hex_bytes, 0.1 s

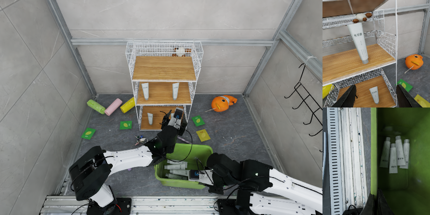R 165 723 198, -50 86 11, 9 -8 99, 3. L 73 606 470, 28 3 96, 95 15 -28, 59. Camera 883, 0 76 65, 100 0 0

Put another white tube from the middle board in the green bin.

800800800800800800FFF80D7FE84185E8237E2536
